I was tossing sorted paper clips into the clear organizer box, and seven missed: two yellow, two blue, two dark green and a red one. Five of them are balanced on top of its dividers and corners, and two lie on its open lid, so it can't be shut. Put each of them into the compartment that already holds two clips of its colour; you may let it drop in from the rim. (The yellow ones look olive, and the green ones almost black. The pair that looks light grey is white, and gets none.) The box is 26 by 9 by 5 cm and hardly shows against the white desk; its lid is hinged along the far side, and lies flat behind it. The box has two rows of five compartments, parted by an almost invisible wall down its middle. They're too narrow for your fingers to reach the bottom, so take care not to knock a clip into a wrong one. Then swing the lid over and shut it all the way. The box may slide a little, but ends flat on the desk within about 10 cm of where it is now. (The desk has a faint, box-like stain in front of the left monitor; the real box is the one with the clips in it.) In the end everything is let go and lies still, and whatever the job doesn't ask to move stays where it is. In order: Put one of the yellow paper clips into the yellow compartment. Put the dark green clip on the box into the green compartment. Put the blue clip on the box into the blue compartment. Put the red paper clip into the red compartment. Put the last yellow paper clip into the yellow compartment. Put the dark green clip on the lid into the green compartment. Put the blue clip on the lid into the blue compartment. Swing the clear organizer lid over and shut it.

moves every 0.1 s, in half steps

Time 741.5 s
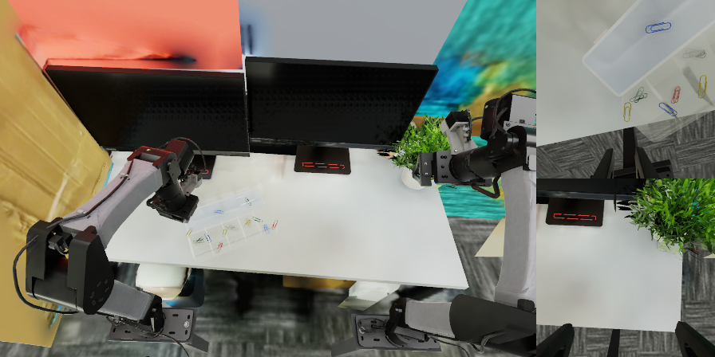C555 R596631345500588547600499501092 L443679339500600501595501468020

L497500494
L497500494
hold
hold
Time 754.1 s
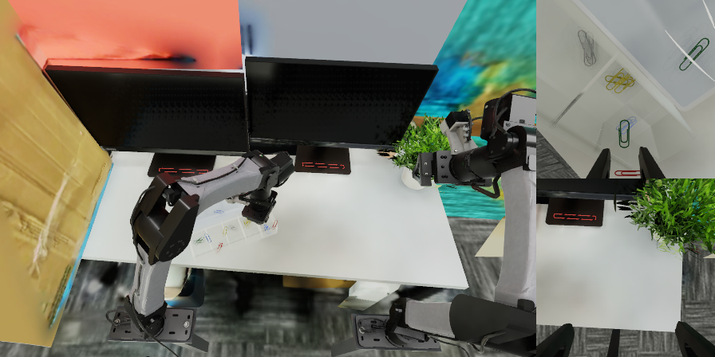C555 R596631345500588547600499501092 L495694346498600499539502592027

L497504503
L496504501
L496502501
hold
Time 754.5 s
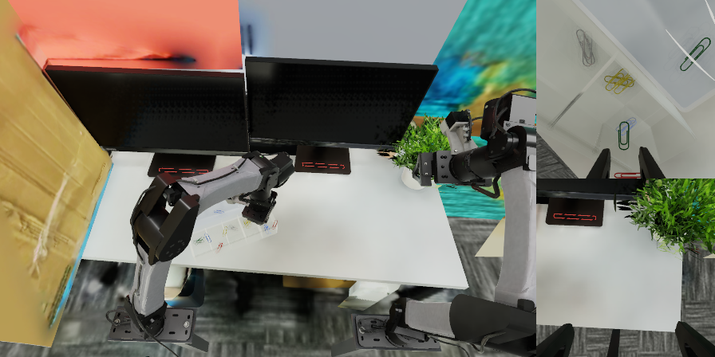C555 R596631345500588547600499501092 L495695346498600499539502592027

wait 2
L496506501
L496510501500502503500
L497514500
L497514500
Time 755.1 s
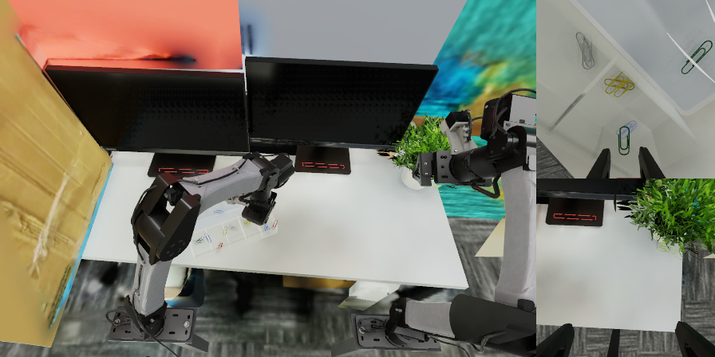C555 R596631345500588547600499501092 L494696346497600499539502592027

L497514500
L500510500
L500506500
L500506500
L500506500
L500506500
L500506500
L500506500
L499506501
L499506501
L500506500
L500506500
L500506500
L500506500
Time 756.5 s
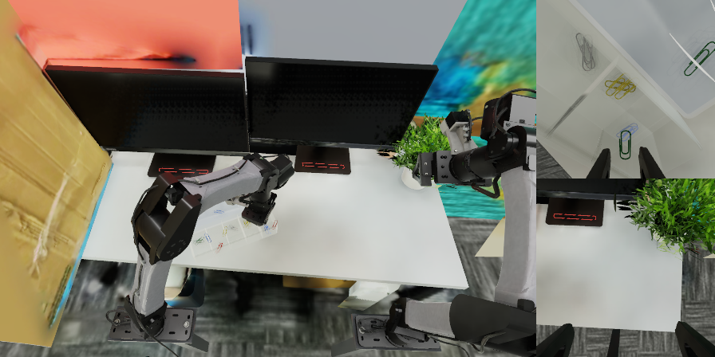C555 R596631345500588547600499501092 L494696346497600499539502592027

L500506500499500501481
L500506500499500501481
L496506496496500501491
L495506491494500503500
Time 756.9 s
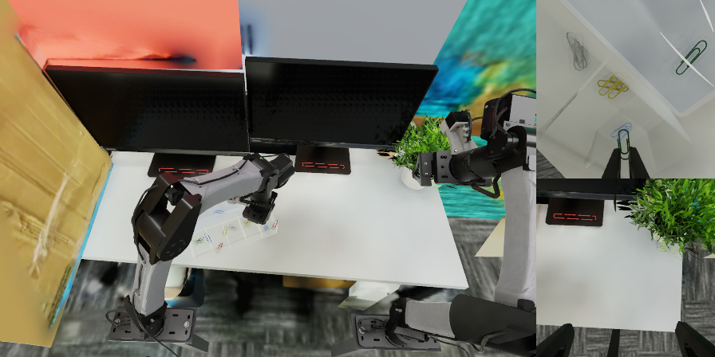C555 R596631345500588547600499501092 L495697348498600501539500592009

L495506491494500503500
L495506491494500503500
L495488491494500503500
L495470491494500503500
L468460484494514503500
L441450476496526501500
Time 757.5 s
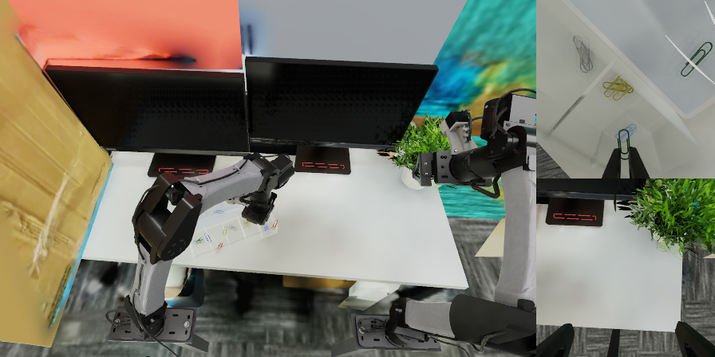C555 R596631345500588547600499501092 L493696346496600499542503591009

L433444476499532499500
L416444473500534497500
L417446477503536494500
L417450477504538493500
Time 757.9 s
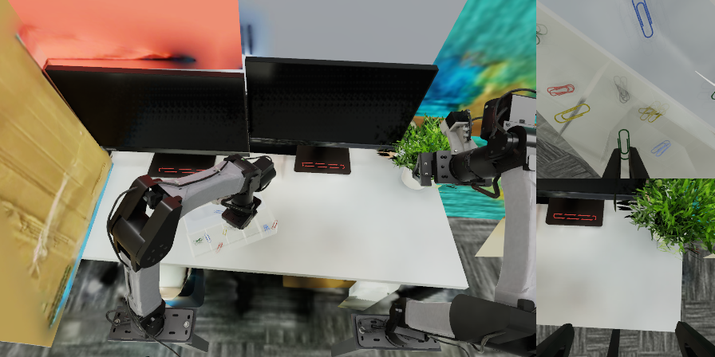C555 R596631345500588547600499501092 L479695341492600495555509583009

L445452489507530490500
L446456493509532489500
L441460490512534489500
L427462487512538489500
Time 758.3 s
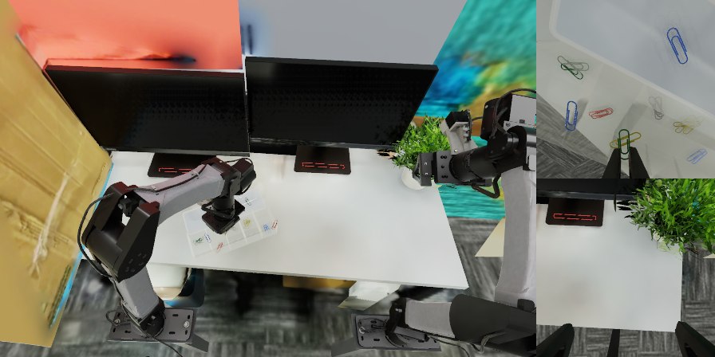C555 R596631345500588547600499501092 L467694336491599492566512574009

L450460500514530486500
L460462508516530485500
L463468508516530488500
L460472505514530489500
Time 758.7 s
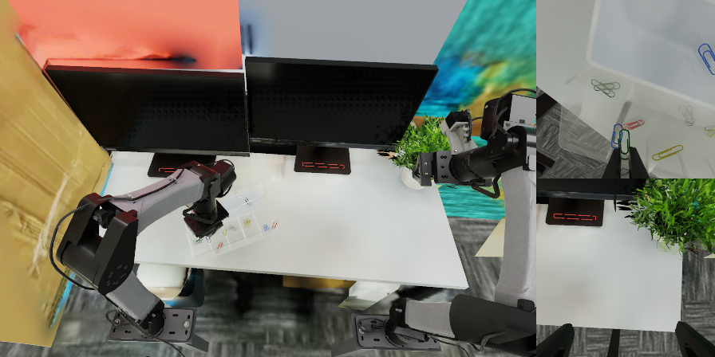C555 R596631345500588547600499501092 L458693333492599492575512565009

L466470511516526488500
L476470515519524488500
L484470515517518489500
L491474517517520489500
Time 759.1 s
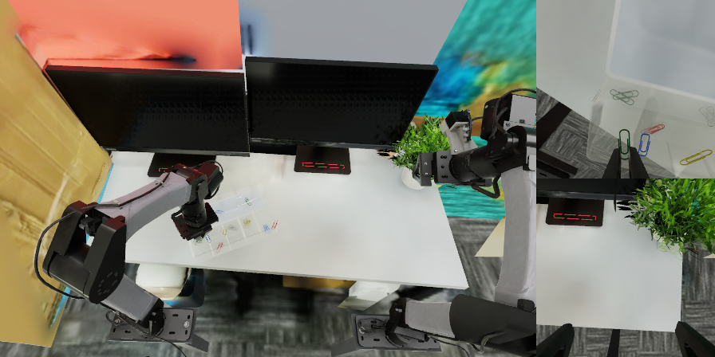C555 R596631345500588547600499501092 L452693331493599491582511557009

L495478521517520489500
L494482520517522489500
L495482521520522489500
L497480523520522489500
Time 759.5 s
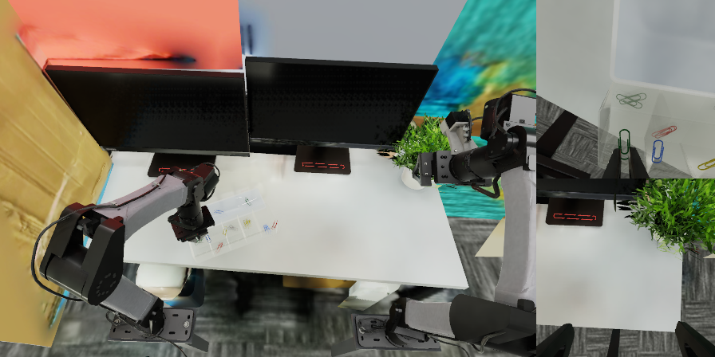C555 R596631345500588547600499501092 L449695330493599491587511548009

L500478525520520489500
L502476528520512489500
L505474528520508489500
L507472527520504489500
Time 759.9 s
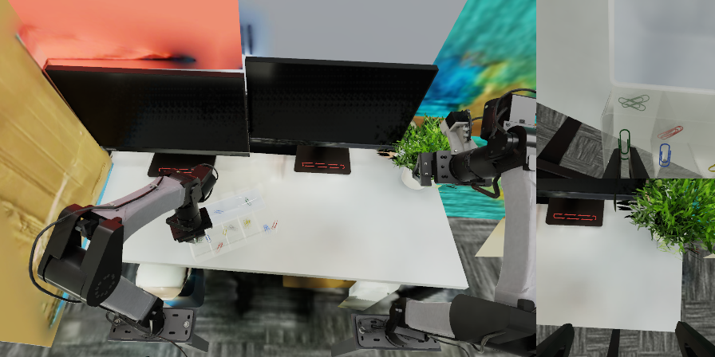C555 R596631345500588547600499501092 L448696330493599491590510543009

L509472527520502489500
L509470527519500490500
L511470526519500490500
L508474523517500492500
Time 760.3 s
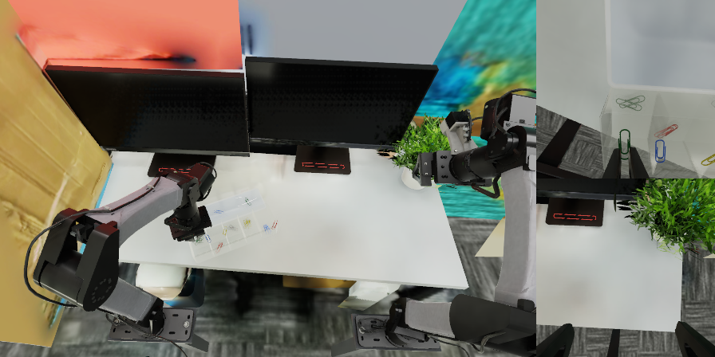C555 R596631345500588547600499501092 L449694331495600494590507542009

L510482519513500493500
L507490513507500496500
L505496509
L504496504
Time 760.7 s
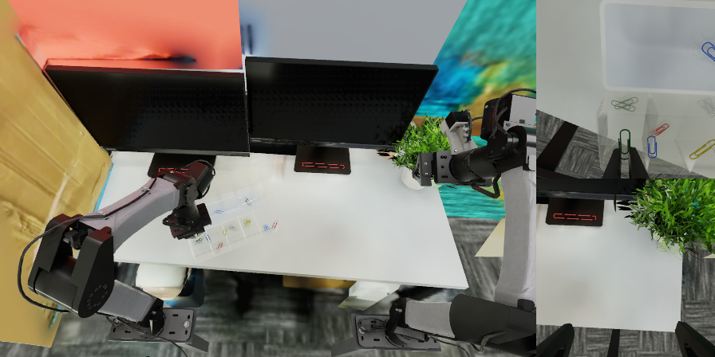C555 R596631345500588547600499501092 L449692333497600500590503543009

L504496504
L504496504
L501496504
L501496504
L501498504
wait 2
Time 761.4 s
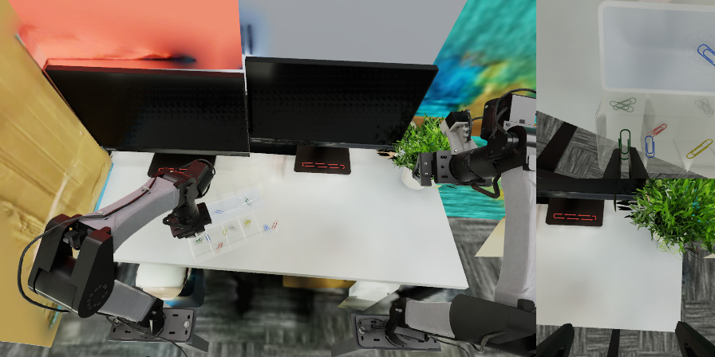C555 R596631345500588547600499501092 L449692334497600500590503543009

hold
hold
L500500500500500500519
L500500500500500500519
L500500500500500500511
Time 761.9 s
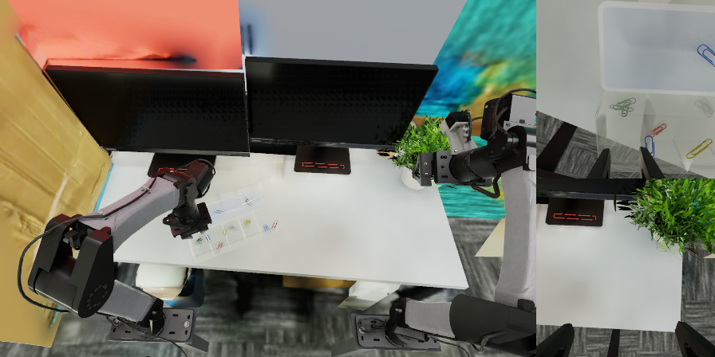C555 R596631345500588547600499501092 L449692334497600500590503543027

hold
hold
hold
L507486499500494500500
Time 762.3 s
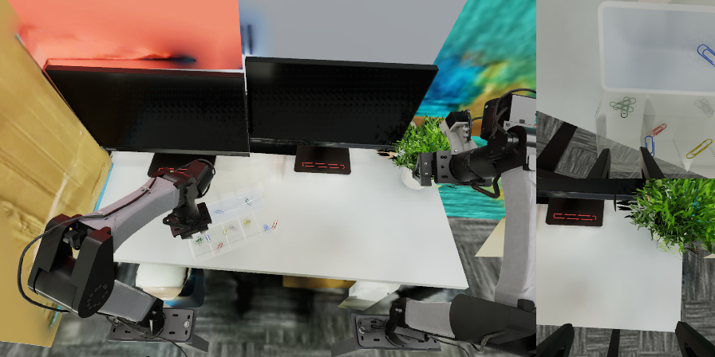C555 R596631345500588547600499501092 L449692334497600500590502543027

L516472499499490499500
L528480495497488500500
L530498482493488501500
L529516469487488504500
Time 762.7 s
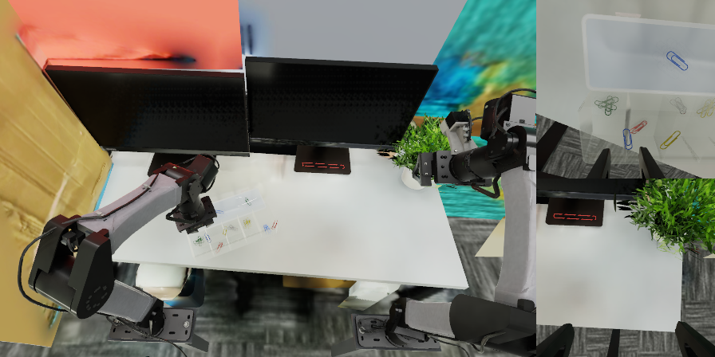C555 R596631345500588547600499501092 L454688337500600505589498545027

L522522471487486504500
L515522475489488505500
L506524480490488504500
L500528483490488504500
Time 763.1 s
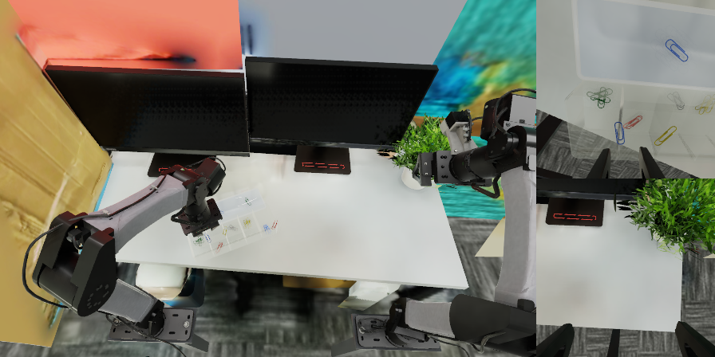C555 R596631345500588547600499501092 L457689335500600503587499549027

L497532483490488504500
L497536483491490503500
L497538483493490504500
L495536480491492505500
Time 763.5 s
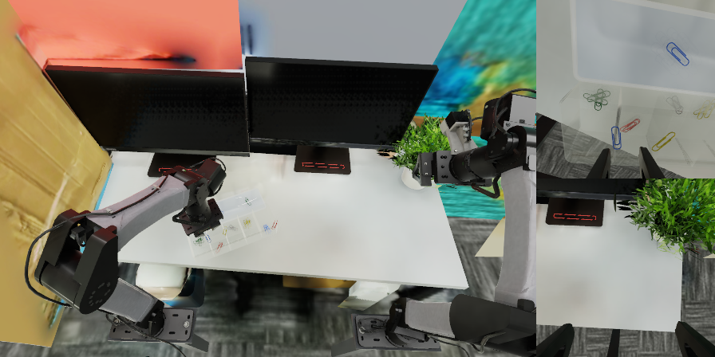C555 R596631345500588547600499501092 L457691336500600503586498552027

L493532479490494504500
L493528479490496504500
L492526477489496505500
L492526477490496507500
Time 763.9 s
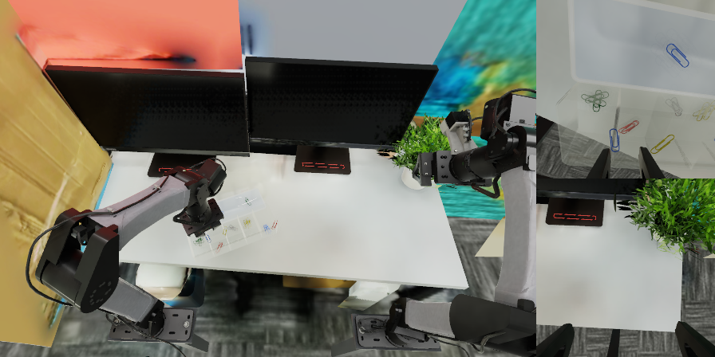C555 R596631345500588547600499501092 L458692336500600503585498552027

L492526477490496507500
L493522479491498505500
L496512487496498504500
L499504496
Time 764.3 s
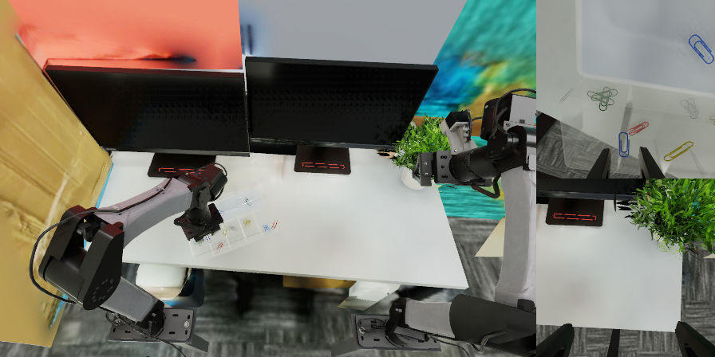C555 R596631345500588547600499501092 L457694333498600499584502553027

hold
hold
hold
L497506500
L496512499500504503500
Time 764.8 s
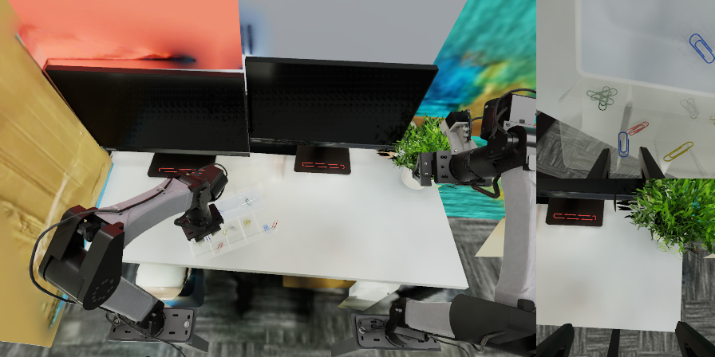C555 R596631345500588547600499501092 L457695333498600499584502554027

L496516499
L497514500
L499512504
L499508504
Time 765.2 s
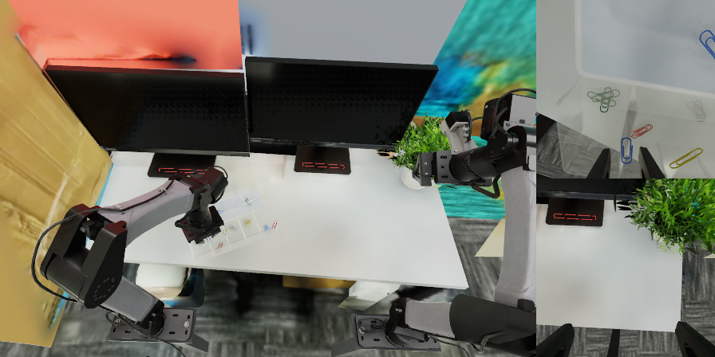C555 R596631345500588547600499501092 L457696332498600498584503554027

L499508504
L497508503
L497508503
L497508503
L497508503
L497508503
L497508503
L497508503
L497508503
L497508503
L497508503
L497508503
L497508503501504501481
L497508503501504501481
L493508498500502503491
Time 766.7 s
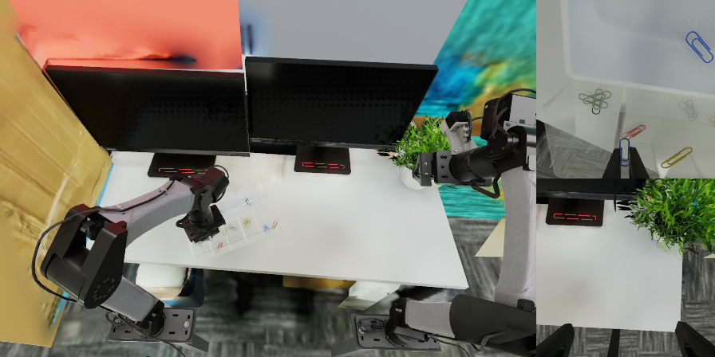C555 R596631345500588547600499501092 L458697333499600500585500553009

L489508494
L489508494
L489508494
L489490494
L489474494
L516462502499516504500
L542450506499528504500
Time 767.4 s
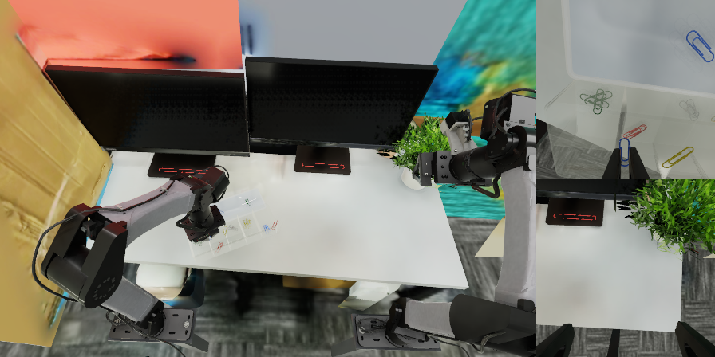C555 R596631345500588547600499501092 L459696333498600500586502550009

L552444514499532504500
L568452518499534501500
L568462515499532501500
L576470516497534503500
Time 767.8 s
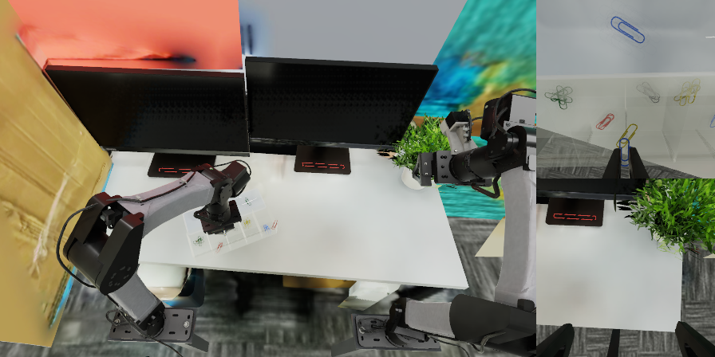C555 R596631345500588547600499501092 L470693337498600500594502534009

L554472509497524500500
L558470514497524500500
L562470515499526501500
L582470521500532500500
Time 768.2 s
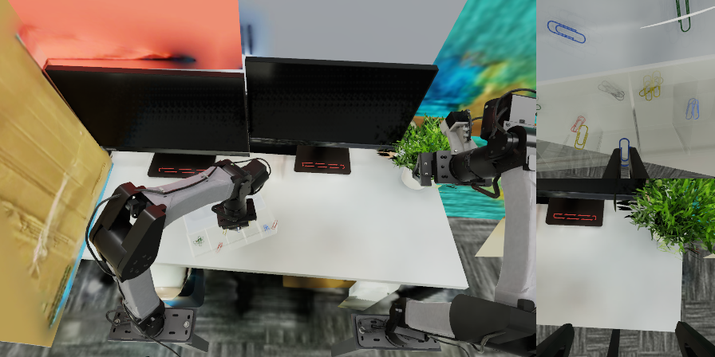C555 R596631345500588547600499501092 L481693341497600500598503521009

L561470511499526499500
L549472508497524500500
L541472508496522501500
L546474511497524500500
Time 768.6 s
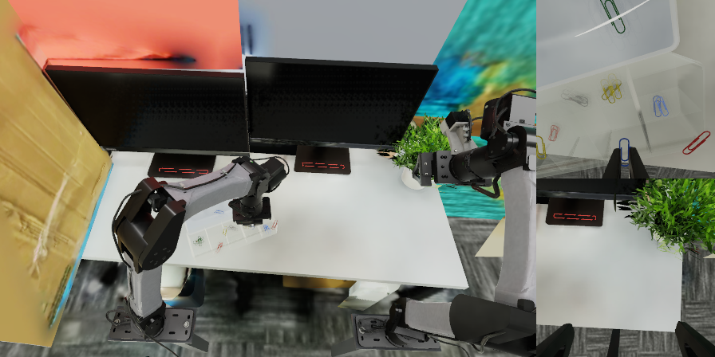C555 R596631345500588547600499501092 L491694344498600501600502508009

L545476507497522500500
L535474502497520500500
L525472500497514500500
L518476499499516501500
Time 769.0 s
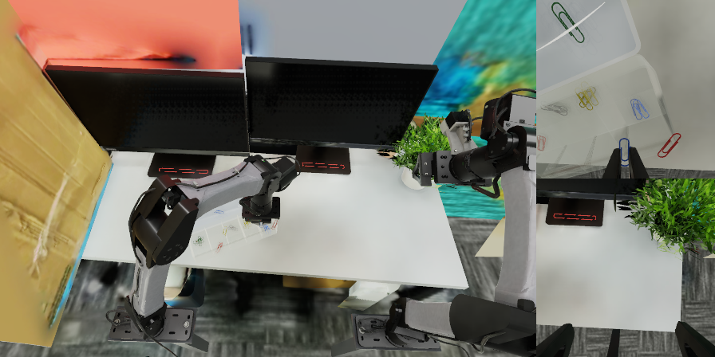C555 R596631345500588547600499501092 L496694345498600501600502499009

L516480499499518501500
L517484500497522500500
L516484502497522500500
L517484503499522499500
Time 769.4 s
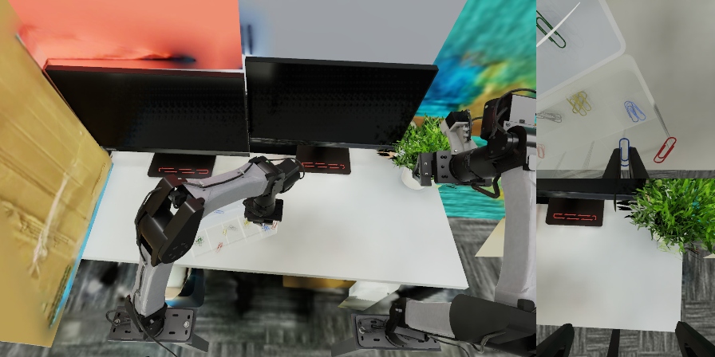C555 R596631345500588547600499501092 L498696345497600500599503490009

L517480503499518499500
L516476502500514497500
L514472503500508497500
L510472502
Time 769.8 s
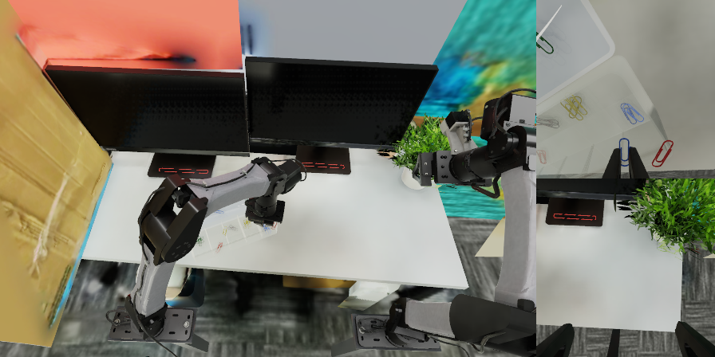C555 R596631345500588547600499501092 L499697345497600500599503484009

L510472502
L510472502
L508476500
L501486496
